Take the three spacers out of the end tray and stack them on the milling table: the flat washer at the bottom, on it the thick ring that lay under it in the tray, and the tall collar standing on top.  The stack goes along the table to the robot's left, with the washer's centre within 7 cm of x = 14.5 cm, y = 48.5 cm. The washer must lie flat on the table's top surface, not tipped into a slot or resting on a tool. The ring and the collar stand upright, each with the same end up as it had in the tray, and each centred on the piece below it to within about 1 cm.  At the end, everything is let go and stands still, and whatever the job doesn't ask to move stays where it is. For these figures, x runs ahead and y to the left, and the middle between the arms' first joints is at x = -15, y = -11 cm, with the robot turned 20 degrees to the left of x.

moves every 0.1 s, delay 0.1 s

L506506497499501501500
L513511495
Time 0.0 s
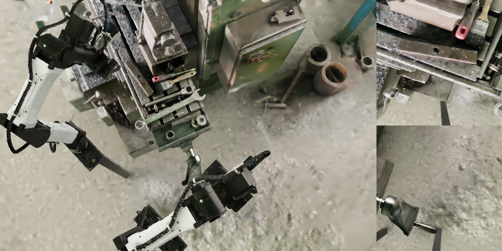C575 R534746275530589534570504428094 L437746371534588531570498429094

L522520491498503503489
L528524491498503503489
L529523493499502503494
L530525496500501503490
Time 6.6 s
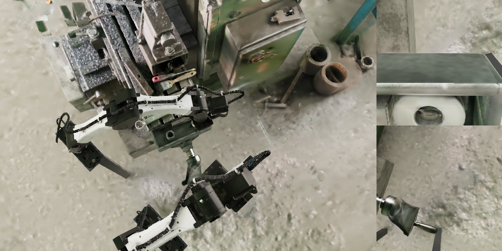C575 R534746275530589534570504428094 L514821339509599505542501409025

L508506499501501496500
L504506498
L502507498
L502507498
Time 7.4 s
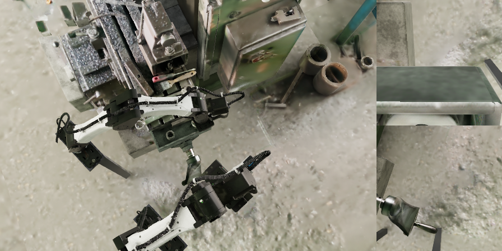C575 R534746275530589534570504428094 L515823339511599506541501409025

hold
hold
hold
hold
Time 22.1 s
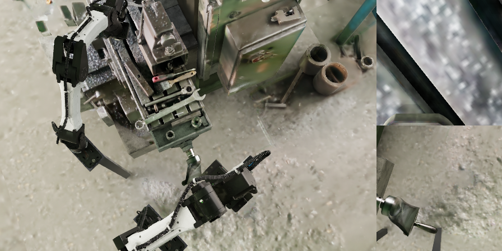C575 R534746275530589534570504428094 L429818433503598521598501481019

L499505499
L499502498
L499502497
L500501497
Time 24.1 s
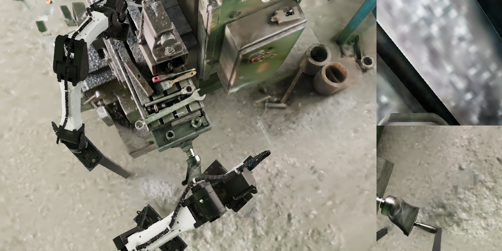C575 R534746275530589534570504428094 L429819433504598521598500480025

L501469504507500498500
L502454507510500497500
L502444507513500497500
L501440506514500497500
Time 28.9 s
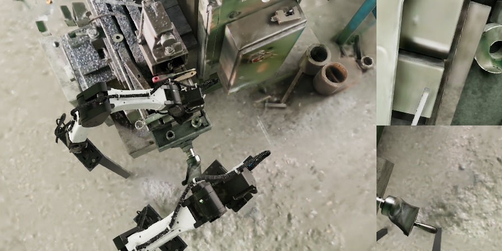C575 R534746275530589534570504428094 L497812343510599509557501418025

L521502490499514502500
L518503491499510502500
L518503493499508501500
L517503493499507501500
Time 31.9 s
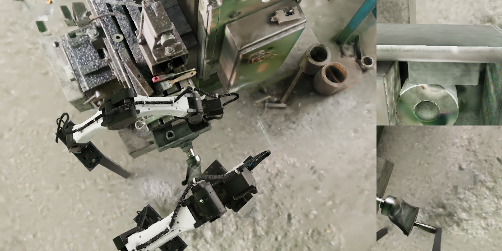C575 R534746275530589534570504428094 L508823338505600505543502410025

L510509502501499495500
L509508502501499495500
L507506501501499496500
L504506501
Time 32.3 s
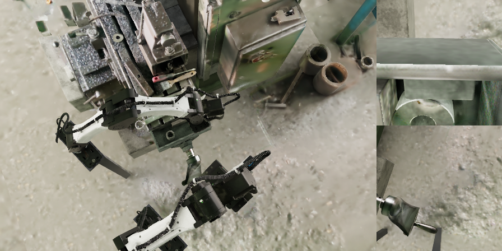C575 R534746275530589534570504428094 L510823338508600506543502410025

L502507500
L502506500
L501507500
L501506500
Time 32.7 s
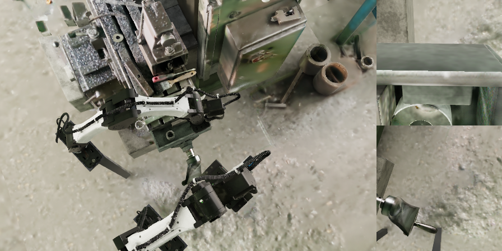C575 R534746275530589534570504428094 L510824338509599506543501410025

L500504501
hold
hold
hold
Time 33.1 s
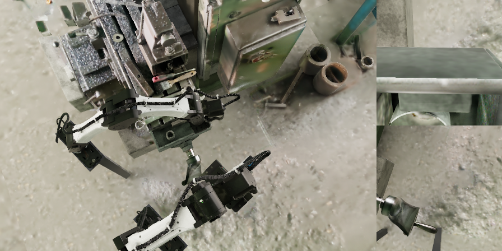C575 R534746275530589534570504428094 L510825338510599506543501410025

hold
hold
L498502500
L498504500
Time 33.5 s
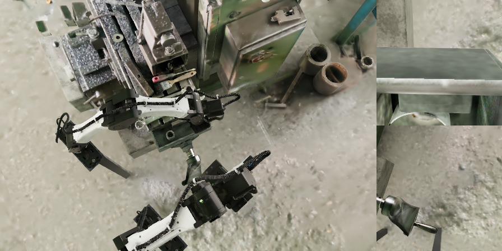C575 R534746275530589534570504428094 L510825338510599506543501410025

L498505500500500501500
L500505500
L501505500500500501500
L500507500
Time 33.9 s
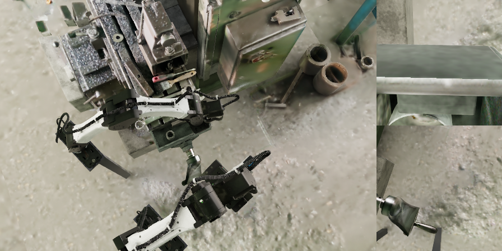C575 R534746275530589534570504428094 L510827338509599506543501410025

L500505500
L499503500
L499503500
L499503500
L499503500
L499504500
L499503500
L499503500
L499503500
L500503500
L499503500
L499503500
L500503500
L499503500499500501495
L499503500499500501495
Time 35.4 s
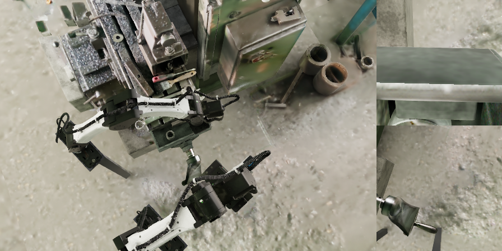C575 R534746275530589534570504428094 L510827338509599506544502410022

L499503500499500501490
L499503499499500501490
L499503499499500501492
L498503499499500501492
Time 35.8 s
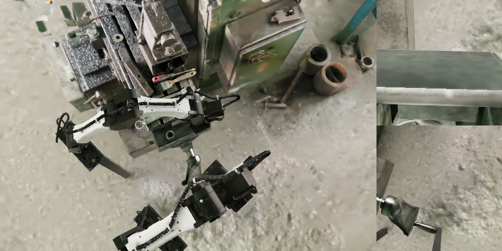C575 R534746275530589534570504428094 L510827338509599506544502410016

L498503499499500501495
L498503499499500501495
L500501498499500501505
L501498497
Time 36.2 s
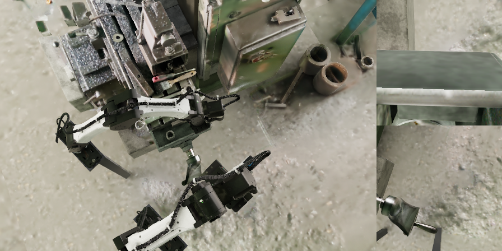C575 R534746275530589534570504428094 L510827338509599506544502410016

L502496496
L503494495
L503494495
L503494495
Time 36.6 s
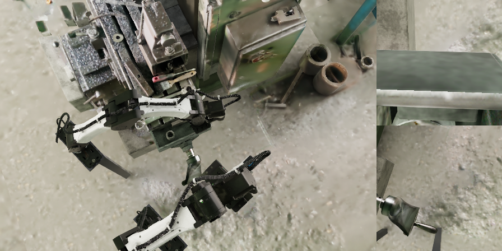C575 R534746275530589534570504428094 L510827338507600506544502410016

L503494495
L503494495
L503494495
L503494496
L502495497
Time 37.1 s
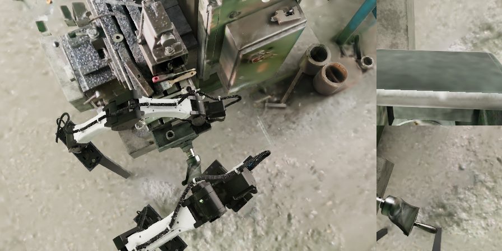C575 R534746275530589534570504428094 L511827337507600506543503410016

L502495499
L501495501
L501495501
L501495501
L501495501
L501495501
L501495501
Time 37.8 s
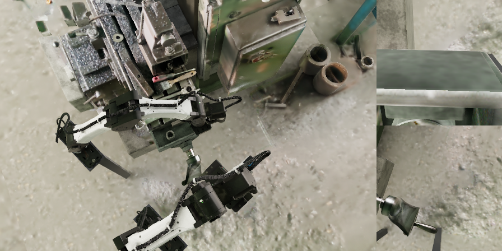C575 R534746275530589534570504428094 L511827337507600506543502410016

L501495501
L501496502
L500496502
L500496502
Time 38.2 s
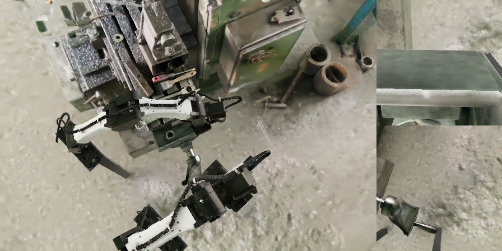C575 R534746275530589534570504428094 L511827336507600505543501410016

L500496501
L500496501
L500496501
L501496501
L500496501
L500496501501500499514
L500496501
L500497501
L502497499500501499491
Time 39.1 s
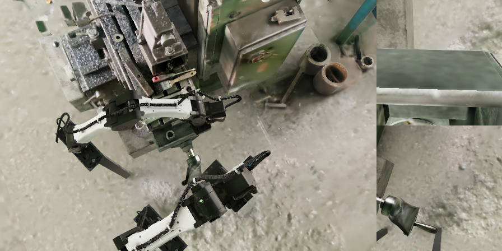C575 R534746275530589534570504428094 L511827337507600506544502410029

L502497499500501499495
L502497499500501499495
L502497499
L501498499
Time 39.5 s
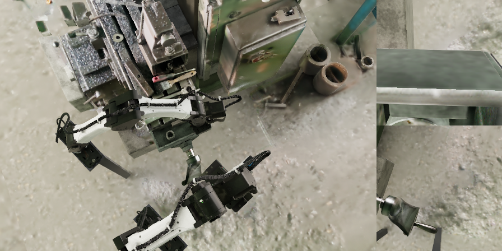C575 R534746275530589534570504428094 L511826337507600506544502410020

hold
hold
hold
L502495499500500498500
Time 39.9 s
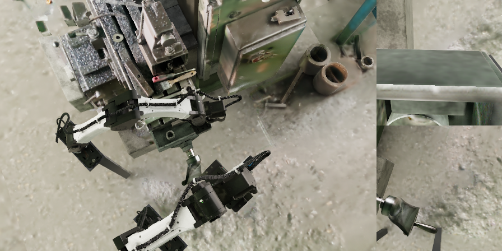C575 R534746275530589534570504428094 L511825337508600506544502410020

L503489500500500497500
L505482501501500495500
L505479501501500495500
L499486502501500497500
L494494502
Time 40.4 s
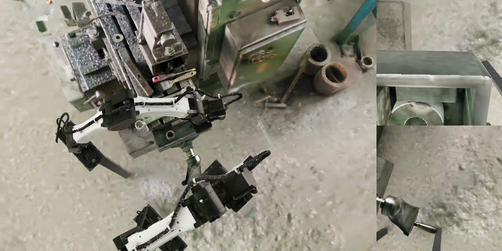C575 R534746275530589534570504428094 L513819337514599506544500410020

L490502502
L488506503
L488507504
L490505506501500501500
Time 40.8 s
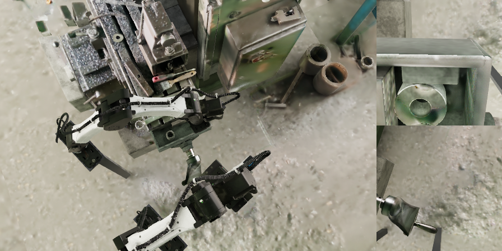C575 R534746275530589534570504428094 L509818336511599506543501410020

L495503506
L499502505501500499525
L500503505501500499525
L500504505501500500513
